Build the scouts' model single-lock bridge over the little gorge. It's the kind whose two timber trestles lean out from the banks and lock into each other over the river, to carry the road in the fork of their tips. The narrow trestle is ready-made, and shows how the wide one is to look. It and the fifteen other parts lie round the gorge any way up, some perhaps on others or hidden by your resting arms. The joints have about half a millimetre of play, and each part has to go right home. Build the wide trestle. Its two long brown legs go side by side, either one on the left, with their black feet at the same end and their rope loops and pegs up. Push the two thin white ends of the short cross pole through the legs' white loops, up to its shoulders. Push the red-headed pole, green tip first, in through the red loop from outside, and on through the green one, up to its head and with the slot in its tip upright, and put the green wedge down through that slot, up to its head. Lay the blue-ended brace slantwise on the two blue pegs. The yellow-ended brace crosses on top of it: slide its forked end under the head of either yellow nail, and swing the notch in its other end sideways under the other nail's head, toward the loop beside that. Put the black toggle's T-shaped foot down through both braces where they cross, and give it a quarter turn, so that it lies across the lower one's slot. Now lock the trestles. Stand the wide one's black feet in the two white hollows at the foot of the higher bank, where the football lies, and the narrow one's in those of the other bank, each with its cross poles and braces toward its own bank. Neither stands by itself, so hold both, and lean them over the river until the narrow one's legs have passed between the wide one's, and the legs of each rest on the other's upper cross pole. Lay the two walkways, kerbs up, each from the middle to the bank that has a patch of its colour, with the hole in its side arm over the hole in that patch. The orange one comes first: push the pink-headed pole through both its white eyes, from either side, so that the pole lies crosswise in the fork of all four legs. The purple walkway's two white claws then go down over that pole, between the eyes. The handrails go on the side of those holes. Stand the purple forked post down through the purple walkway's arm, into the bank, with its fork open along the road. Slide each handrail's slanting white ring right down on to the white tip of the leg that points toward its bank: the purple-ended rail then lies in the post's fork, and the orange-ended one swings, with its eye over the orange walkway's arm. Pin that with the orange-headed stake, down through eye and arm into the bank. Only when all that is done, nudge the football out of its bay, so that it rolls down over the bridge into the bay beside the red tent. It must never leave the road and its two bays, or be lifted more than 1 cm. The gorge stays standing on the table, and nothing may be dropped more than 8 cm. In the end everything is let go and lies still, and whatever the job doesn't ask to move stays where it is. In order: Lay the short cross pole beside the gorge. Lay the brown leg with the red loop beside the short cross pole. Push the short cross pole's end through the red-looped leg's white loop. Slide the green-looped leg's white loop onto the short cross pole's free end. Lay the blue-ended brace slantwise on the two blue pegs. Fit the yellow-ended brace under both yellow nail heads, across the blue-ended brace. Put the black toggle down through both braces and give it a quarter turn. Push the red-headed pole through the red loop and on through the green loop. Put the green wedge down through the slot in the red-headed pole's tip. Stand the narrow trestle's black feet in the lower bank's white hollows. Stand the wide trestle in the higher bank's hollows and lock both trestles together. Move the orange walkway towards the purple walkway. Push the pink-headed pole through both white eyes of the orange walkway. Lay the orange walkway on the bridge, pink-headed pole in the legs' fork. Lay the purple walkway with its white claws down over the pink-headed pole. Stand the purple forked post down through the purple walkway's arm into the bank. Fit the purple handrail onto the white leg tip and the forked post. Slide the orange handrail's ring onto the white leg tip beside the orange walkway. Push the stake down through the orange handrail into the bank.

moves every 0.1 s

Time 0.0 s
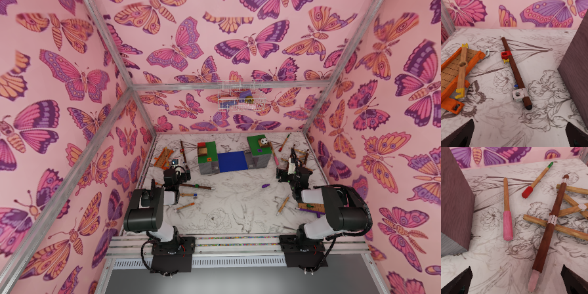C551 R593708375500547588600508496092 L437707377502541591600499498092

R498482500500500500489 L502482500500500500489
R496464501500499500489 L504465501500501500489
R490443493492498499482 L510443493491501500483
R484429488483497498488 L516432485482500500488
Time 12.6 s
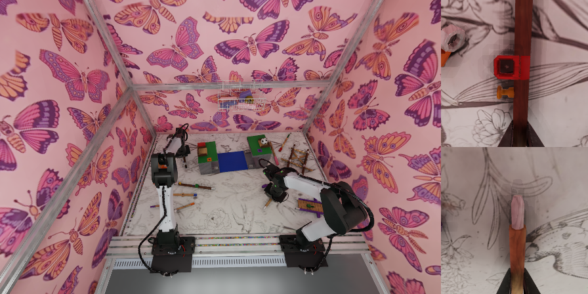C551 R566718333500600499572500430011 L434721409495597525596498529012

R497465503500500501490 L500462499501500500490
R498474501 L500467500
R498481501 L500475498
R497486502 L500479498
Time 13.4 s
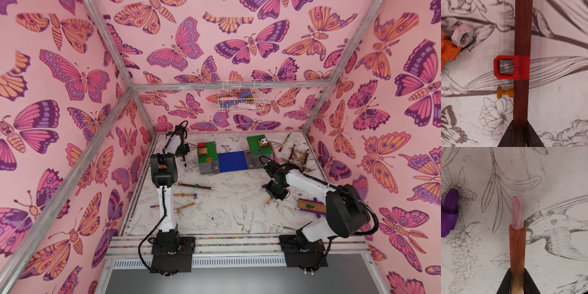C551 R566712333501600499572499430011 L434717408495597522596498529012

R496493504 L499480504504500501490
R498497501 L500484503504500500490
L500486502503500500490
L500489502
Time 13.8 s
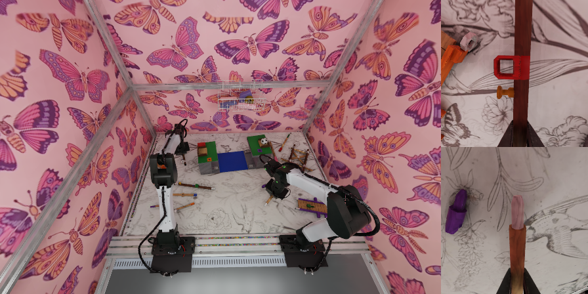C551 R565711333500600499572499430011 L434714408495597525596497529012

L500494501
hold
hold
hold
R495499489500492500490 L508490493501503500490
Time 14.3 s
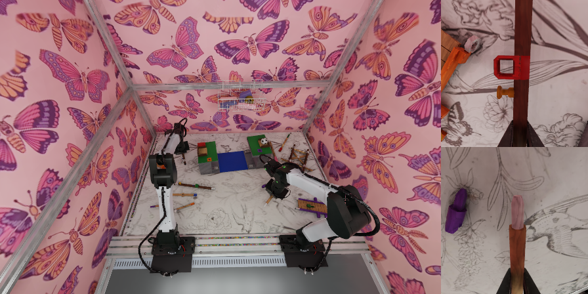C551 R565711333500600499572500431011 L434712409495596526596497529012

R492498477499484499490 L516478485502506499490
R472496488499474498490 L523460474504510498490
R457498501498467497490 L527448469506514498490
R445505524499469496490 L529444463508518497490
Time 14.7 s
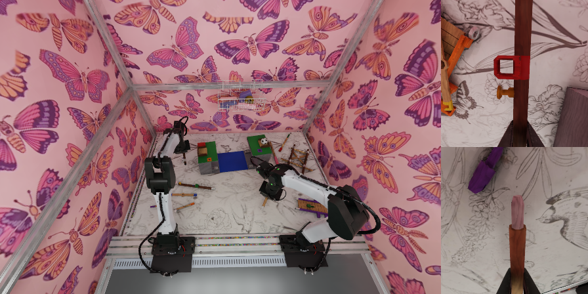C551 R554708332499600500587500451011 L439698401498595532598495521012

R439509539501473498490 L530448458509521497490
R446517540502480498490 L533458454510525497490
R452521539502485498490 L537463454512528497490
R464522533502489498490 L543468459517533497490
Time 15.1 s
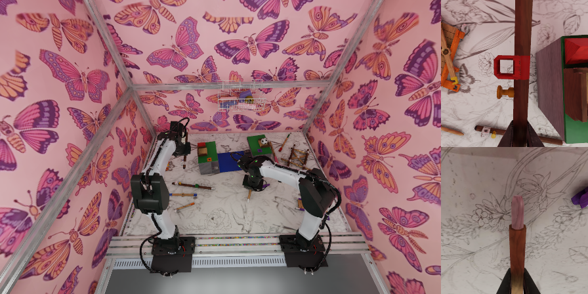C551 R535712344499600500595501469011 L448680383509591541600491499012

R471522529503492499490 L547470464521537497490
R485516518502495498490 L549475474524539498490
R493512509502497498490 L551479484527540498490
R498508504501497498490 L552486496528539499490
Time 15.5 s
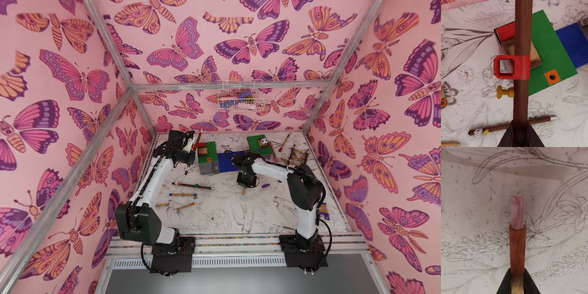C551 R530714349498600502596502473011 L461671370528580553592493462012

R500508502501498498490 L552490502529537499490
R501508502501498498490 L549492509528533500490
R500508502 L546492513527529499490
R501508502 L540491516524524499490
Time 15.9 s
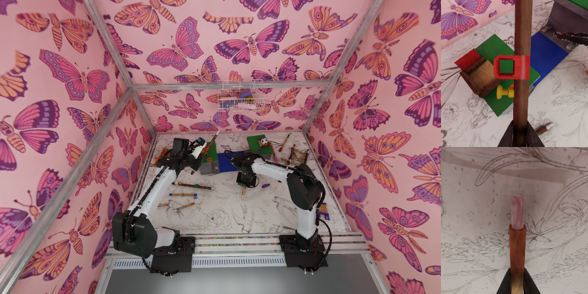C551 R530715350499600503597502474011 L474671368545568558577504436012

R501507500 L534491516521520499490
R501504500 L524492514516514499490
R501501499 L516495511511509499490
R501501499 L511499509507506499490
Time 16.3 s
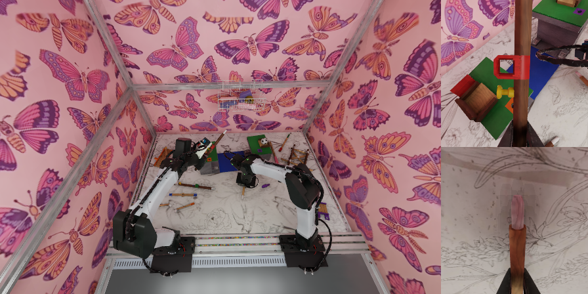C551 R530716350500600503597501475011 L479668370551561560569512429012

R501501499 L509502507505505498490
R501501499 L509503507504504498490
R501501498 L508504506503504498490
R501501499 L507502506503503499490
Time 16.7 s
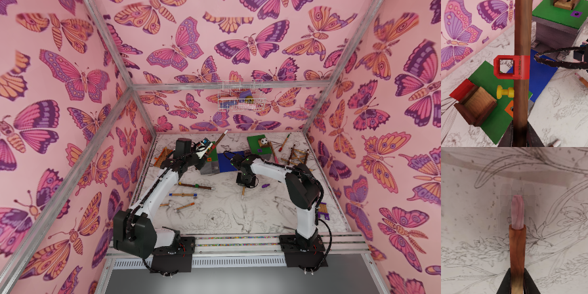C551 R530716350500600503597501475011 L480668371553559561567513427012

R501501499 L505502506502502499490
R501501499 L503504504
R501501499 L501504502
R501501499 L500502501
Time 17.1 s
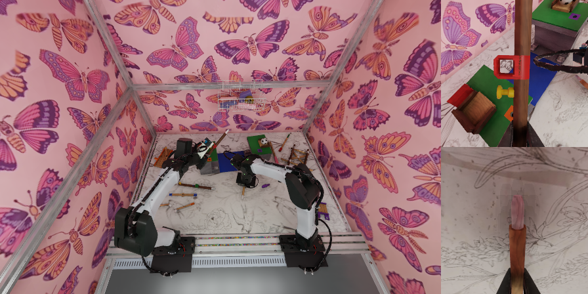C551 R530716350500600503597501475011 L481669372555558561566514426012

hold
R501501499
R502505498
R502509497499500499490
R502511497
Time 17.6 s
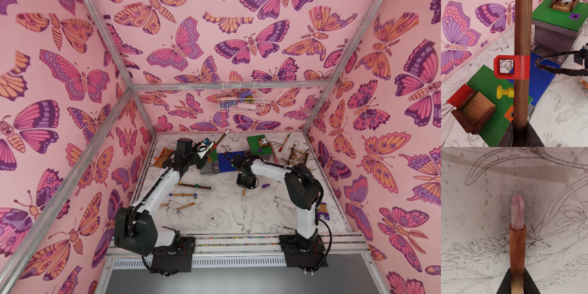C551 R531718349501600502597499475011 L481669372555558560566514426012

R500510499
R499509500500500500490
R498505501
R496504504
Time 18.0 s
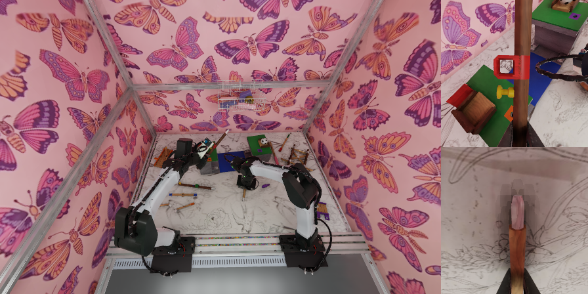C551 R531721349502600501597498475011 L481669372555558560566514426012

R496504506502500502490
R496503505
R496502505
R496502505
R496502505
R496502505
R496502505
R497502504
R497502504
R497502504
R497502504
R497502504
R497502504
R497502504
R497502503
R497502503
R497502503
R497501504
R497499503
R497499503
R497499503
R497500503501501501514
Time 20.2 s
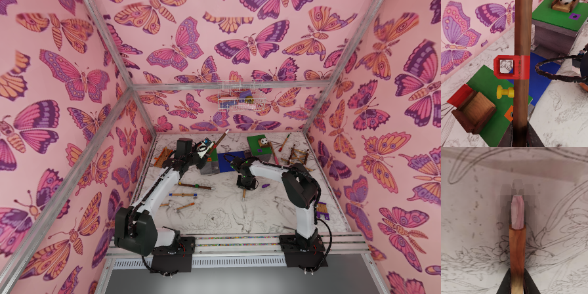C551 R531721349502600501597498475011 L481669372555558560566514426012

R497500503501501501512
R497500503501501501510
hold
hold
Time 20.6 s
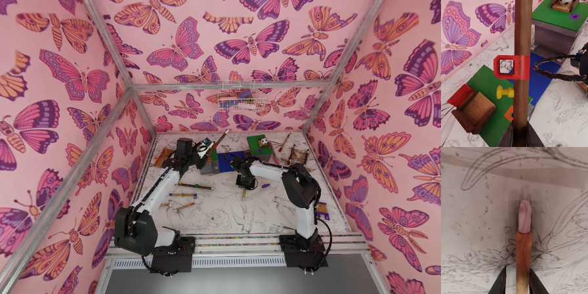C551 R530721350500600503597501475022 L481669372555558560566514426012

hold
hold
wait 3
R500489500500500500500
R498479501501500501500
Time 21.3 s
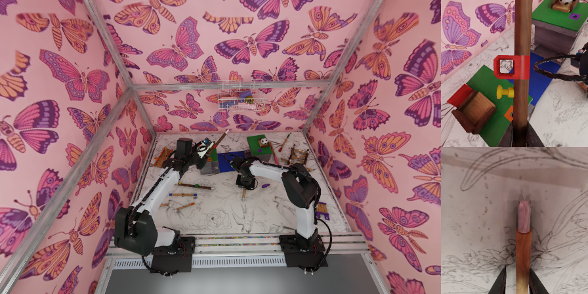C551 R530721350500600503597500475022 L481669372555558560566514426012

R499464500
R499451499501499502500
R501432499501495506500
R503417499501491510500
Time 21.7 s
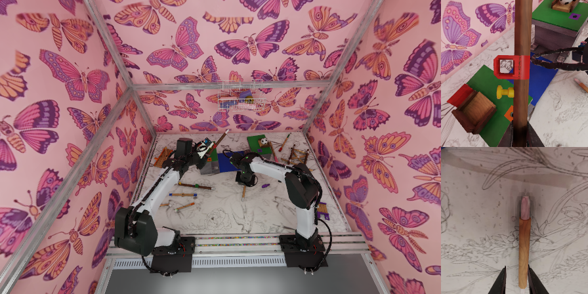C551 R528711351499600503597502476022 L481669372555558560566514426012

R504404495502484515506 L506515493496503503490
R506401491503479518506 L512529487491505506490
R508403483504473520506 L519547474490510512490
R508406477505468522500 L521561463491514518490
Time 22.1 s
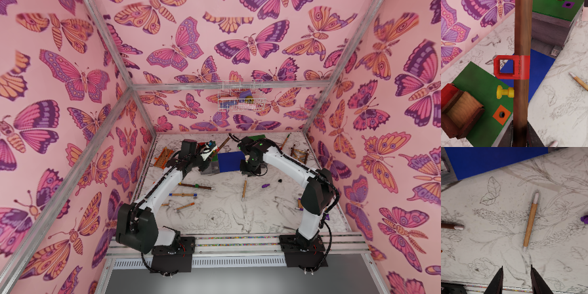C551 R529684353481598506598520493028 L486675369555564554561514422012

R506410473508465523500 L518559459502519522490
R504413470511463524500 L514552460513523525490
R500426468513465522500 L513533471525525522490
R497437468514467521500 L515511483535526517490
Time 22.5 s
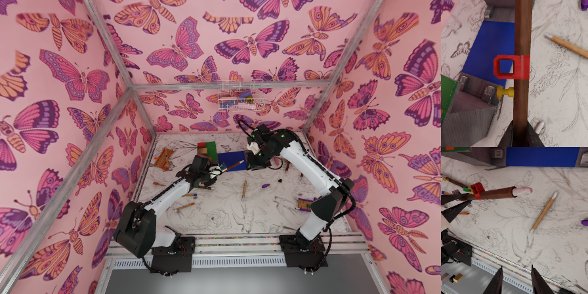C551 R531663347460592505590538523029 L491694355551574545535530411012

R492456471512471518500 L520494492541527511490
R487468476511475515500 L524487495542527507490
R489476483508483512500 L530480492541529500490
R493481488507489509500 L534473489540530494490
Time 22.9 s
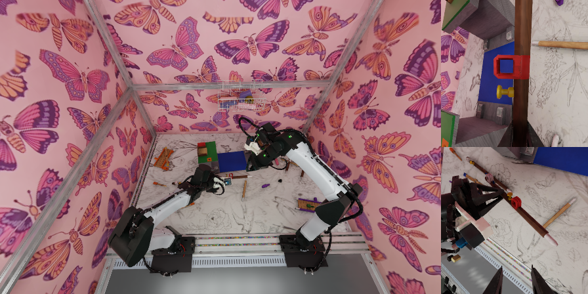C551 R529658343451587502580544541029 L497695352559561553507561421012

R496482490505492508500 L533469486530530484490
R497483490505494507500 L533466484520530477490
R498483491505495506500 L528455493510523472490
R499484491505496506500 L522450502503517471490
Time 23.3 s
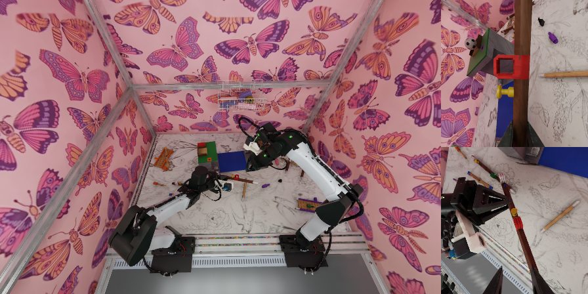C551 R528656342449586502577545544029 L505687350579540546503573432012

R499486492504496505500 L516456504500510476490
R499491495502497504500 L512459504500506480490
R498497499 L509470500501504486490
R498501501 L505482498500503491490
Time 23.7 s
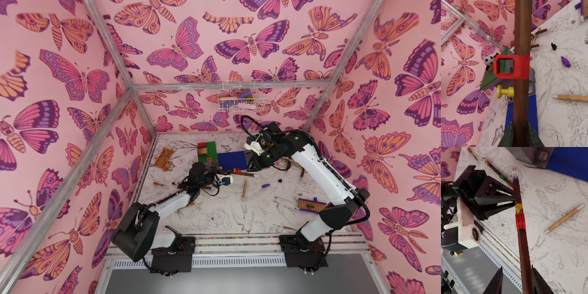C551 R528653340445583503574547548029 L508678352587527542511572431012

R499502502 L503489498500502494490
R500502502 L502492498500502496490
R500502502 L502493498501502496490
R500502502 L502493498501502497490
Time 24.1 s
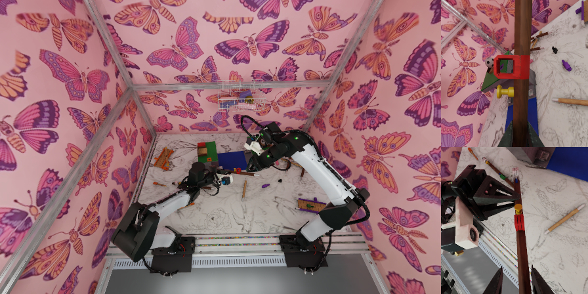C551 R528653340445583502573548548029 L509677352588525542512571431012

R500502502 L501494499501501497490
R500502502 L500497499
R500502502
hold
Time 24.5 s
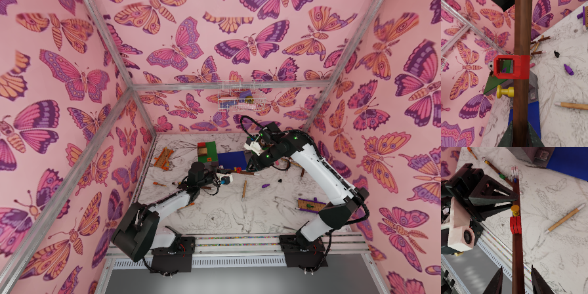C551 R528653340445583502574548548029 L509675352588522541514572432012

L499502499
L499503499
L499503499
L499503499
L499503499
L499503500
L499503499
R497504501501499498500 L499502499
R495508501502498497500 L500502499
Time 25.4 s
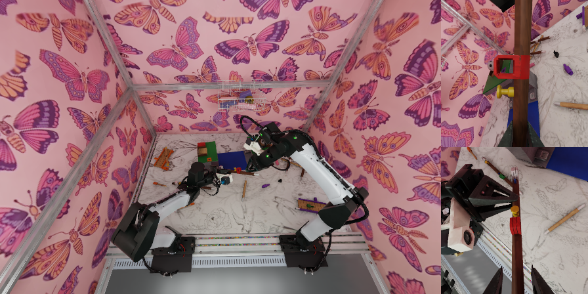C551 R527654341445583502574547548029 L509676352588522541514572431012

R494511503503497496500
R494512503503497495500
R496514503503497495500
R497514503503497494500
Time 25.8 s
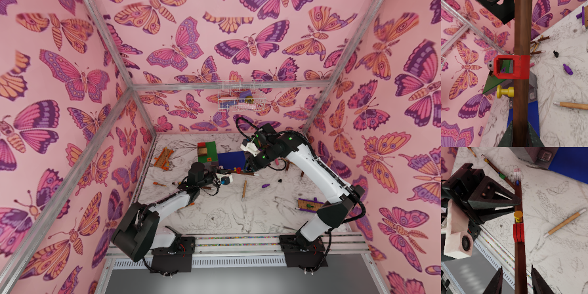C551 R525656341447584502573545552029 L509676352588523541514571431012

R500512502502498495500
R499510502503499497500
R498509503504500499500
R498508502503500499500
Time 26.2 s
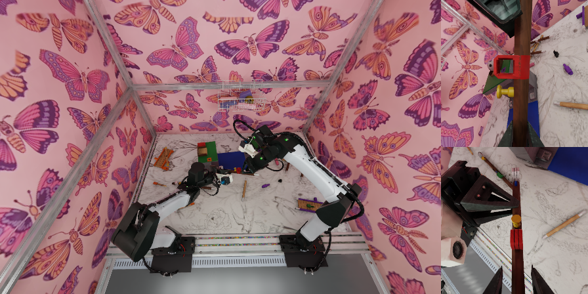C551 R524659342448585502573543553029 L509676352588523541514571431012

R500503501503500499500
R501499500503501499500
R502499499
R503499499
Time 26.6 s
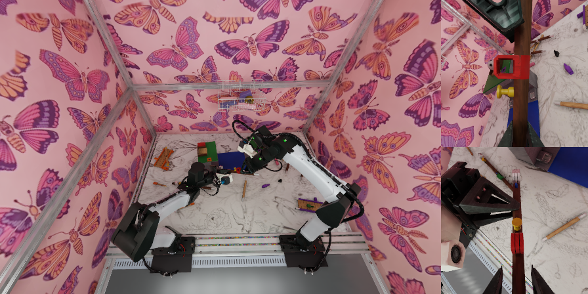C551 R523659342448585503572543554029 L509676352588523541514572432012

R503499499
R503499499
R503499498
R502498498
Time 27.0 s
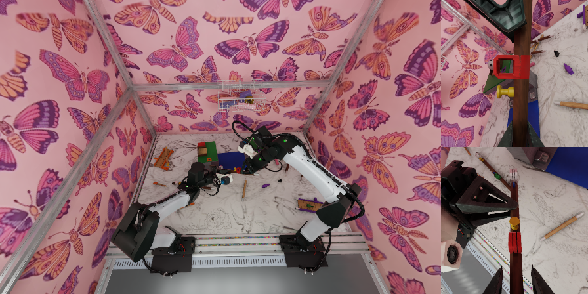C551 R523660342449586504573541554029 L509676352588523541514572432012

R501498499
hold
hold
R500500500500500501470
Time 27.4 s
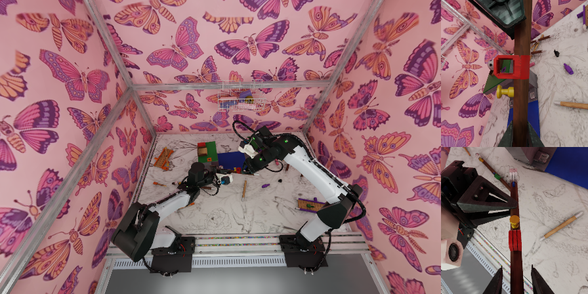C551 R524659342449586504573541554020 L509676352588523541514572432012

R500500500500500501470
R500500499500500501488
R500500500500500500488
R500500500500500500488
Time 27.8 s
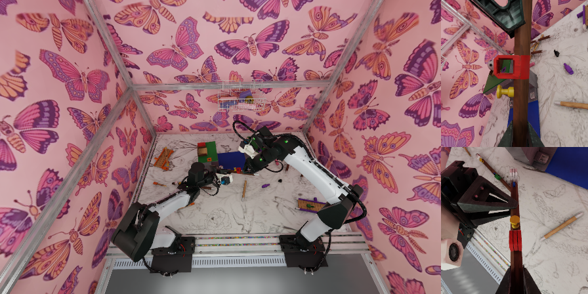C551 R524659342449586505573541554012 L509676352588523541514572432012

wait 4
L500500500500500500518
L500500500500500500518
L500500500500500500515
hold
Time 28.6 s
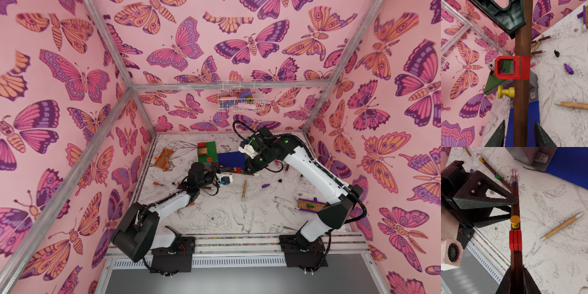C551 R524659342449586505573541554012 L509675352588522541514572432029

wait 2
L493500498
L488498495
L486498493
L490499493
L493502492498503501500
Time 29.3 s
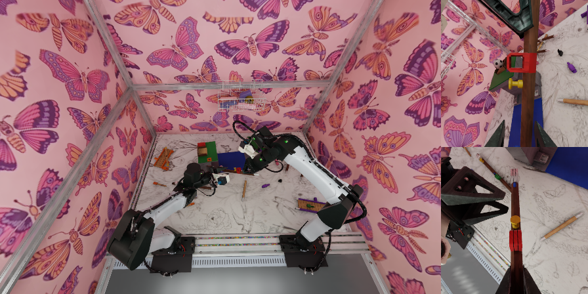C551 R524659342449586505573541554012 L505673351588521544516573433029

L494505492498503502500
L493505492498503502500
L493504491498503502500
L493504492498503502500
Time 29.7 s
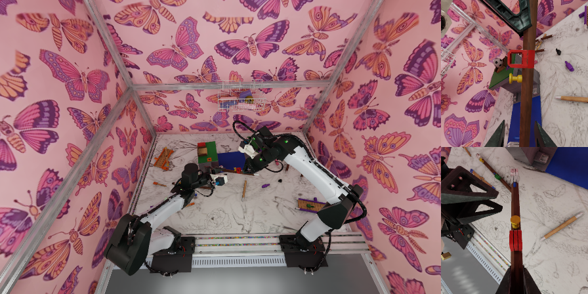C551 R524659342449586505573541554012 L503672350587521543516572433029

L494505492498503501500
L496506493499503501500
L499506494499503501500
L500505496499503501500
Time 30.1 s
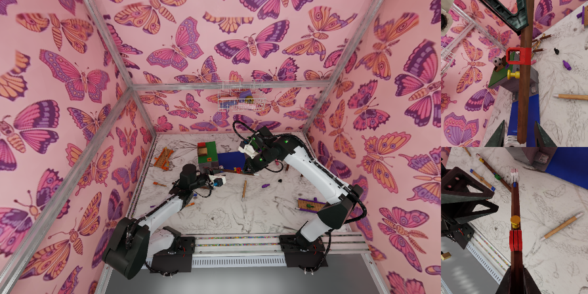C551 R524659342449586505573541554012 L501673349588522543516572432029

L501504497499503501500
L501503497499503501500
L501504497499503501500
L500503498
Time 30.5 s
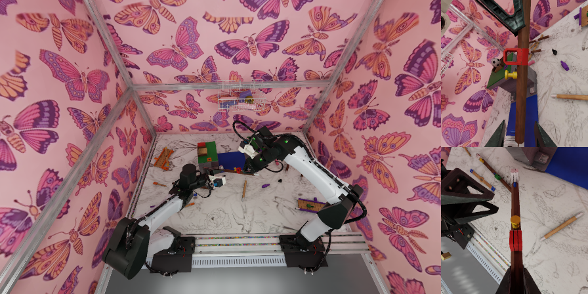C551 R524659342449586505573541554012 L501673348588522542514572432029

L500502499
hold
hold
hold
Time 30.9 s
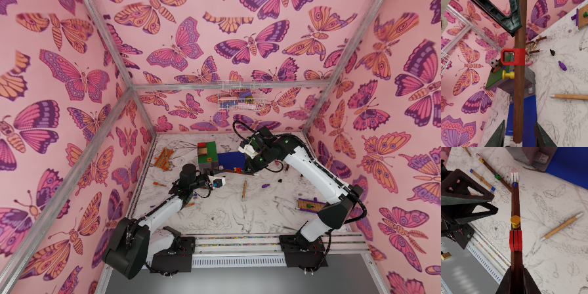C551 R524659342449586505573541554012 L501674348589523540513571431029

hold
hold
R503499492500505495490
R506499483500510489490
R511508473500516482490
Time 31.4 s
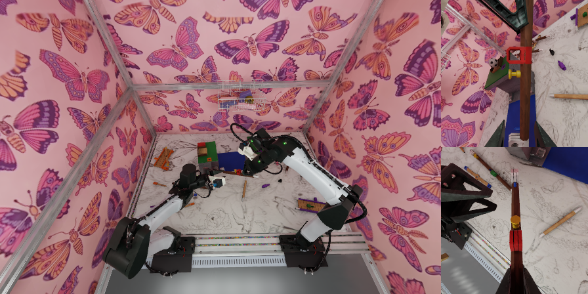C551 R523660338455589506578536551012 L501674348589523540513571431029

R517515469501521477490
R521521475504524477490
R523526482506526477490
R521527490510526480490
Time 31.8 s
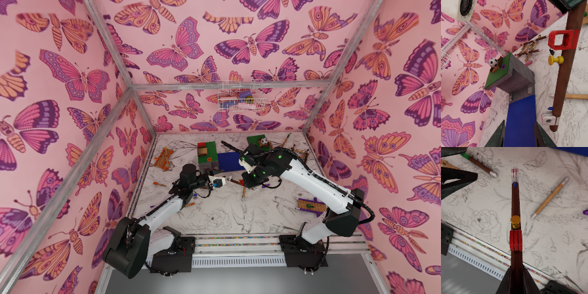C551 R526666327476596514591517539012 L501674348589523540513571431029

R517526493514525482490
R514524496518523485490
R509522500521522488490
R504525504524520491490
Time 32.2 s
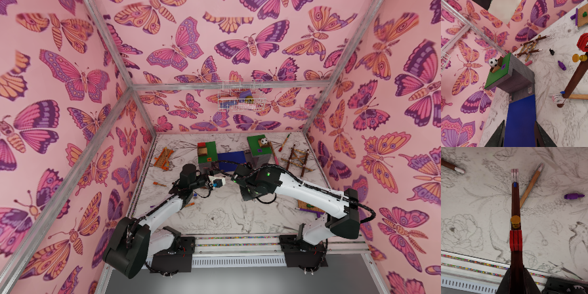C551 R528675322497596529597496524012 L501674348589523540513571431029

R501527506526519493490
R496527507528517496490 L507500505493498500500
R492526508530516499490 L515502509486496500500
R488527509530514501490 L521509514474492500500
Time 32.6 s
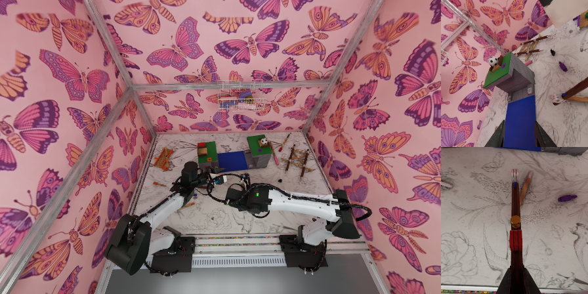C551 R526685319505587549599488512012 L504673350588525540514567427029

R485527508530512503490 L523517515465488500500
R484524508528510505490 L522525515458484502500
R484521508526508506490 L521529513455480503500
R484519509523507507490 L520531509454477505500
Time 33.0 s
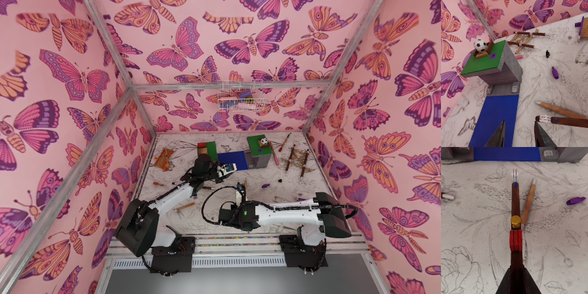C551 R520694318505575566599490503012 L513677355583541537523537410029

R485519508522506506490 L519534505454475507500
R486518507519505505490 L517536502455473509500
R488518506518503505490 L515538499456471511500
R490517506516503504490 L513539494459468514500
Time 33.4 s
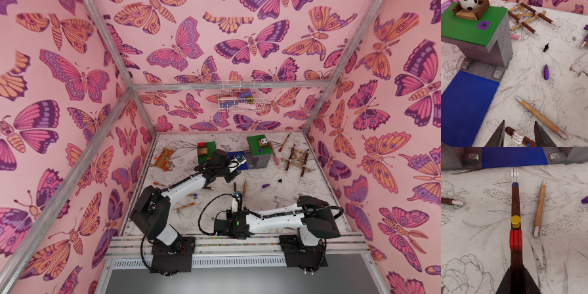C551 R515701317503567574600497499012 L522684356572561533542500409029

R491517506515502503490 L511540490461466516500
R490517506515502502490 L508541485464463519500
R492518505514502502490 L504542483467461521500
R493518505513501501490 L499544482472460523500
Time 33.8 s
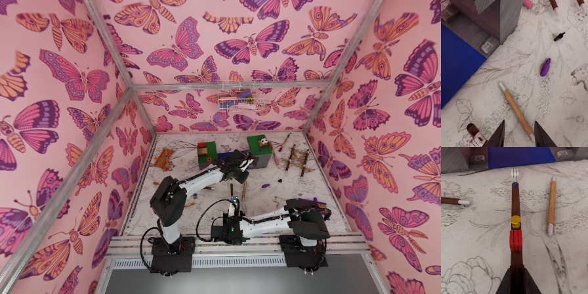C551 R510708317501561579600501498012 L531693353552581528568480430029

R494518505513501501490 L495545480477460525500
R492517506512501502490 L491545481483462525500
R490515506512501502490 L488544483487465525500
R493513506511501501490 L485540487492471522500
